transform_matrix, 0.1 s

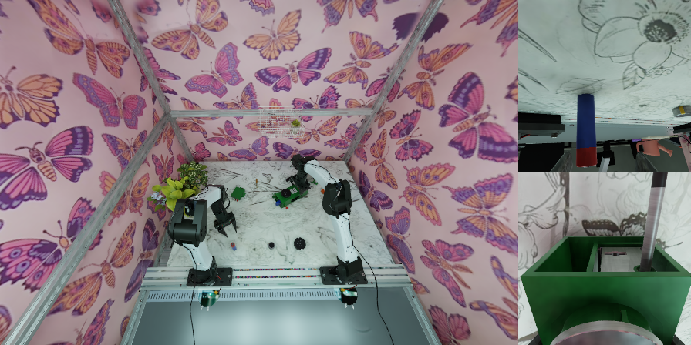R 450 -164 58, 1 -2 -100, -87 -49 0, 72. L 179 218 76, -50 -36 -79, 50 -87 8, 46. Camera -114 77 889, 65 0 -76, -1 -100 0
right matrix: 0.490 -0.872 0.007 0.450 -0.872 -0.490 -0.015 -0.164 0.017 0.001 -1.000 0.058; gripper: 0.072
left matrix: 0.712 0.495 -0.497 0.179 0.352 -0.865 -0.358 0.218 -0.607 0.080 -0.790 0.076; gripper: 0.046

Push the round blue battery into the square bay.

right matrix: 0.498 -0.867 -0.006 0.449 -0.867 -0.498 0.001 -0.161 -0.004 0.005 -1.000 0.058; gripper: 0.032
left matrix: 0.617 0.507 -0.602 0.152 0.357 -0.862 -0.361 0.219 -0.702 0.008 -0.713 0.094; gripper: 0.047
